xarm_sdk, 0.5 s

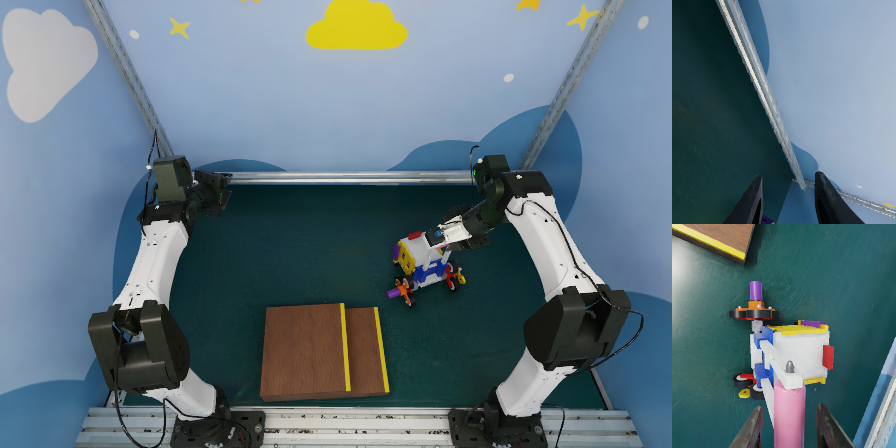R 355 -215 231, 19 37 -91, 88 35 32, 40. L 483 311 295, 84 -26 -47, 42 -22 88, 35. Camera -126 36 892, 63 1 -78, 0 -100 -1
right.set_servo_cartesian([354.6, -214.9, 231.0, 160.6, -15.0, 117.0])
right.set_gripper_position(366)
left.set_servo_cartesian([483.3, 311.3, 295.4, 117.8, -4.5, 70.2])
left.set_gripper_position(323)

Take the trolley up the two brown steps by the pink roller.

right.set_servo_cartesian([357.4, -211.5, 227.1, 159.3, -13.9, 116.2])
right.set_gripper_position(373)
left.set_servo_cartesian([483.0, 311.2, 295.3, 117.9, -4.6, 70.2])
left.set_gripper_position(319)
